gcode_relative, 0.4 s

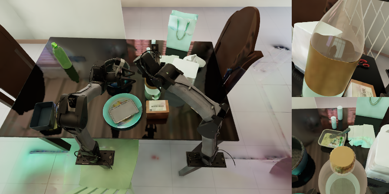R 370 -13 354, 86 -3 -50, -4 -100 0, 54. L 389 100 241, 11 -99 -6, -94 -13 32, 81. Camera -162 10 923, 52 2 -85, 2 -100 -1

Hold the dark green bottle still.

T1 G91 G1 X0.0 Y0.0 Z0.0 A0.0 B0.0 C0.0 S53.4
T2 G91 G1 X18.0 Y-27.7 Z17.9 A-3.9 B-9.0 C-2.4 S83.6
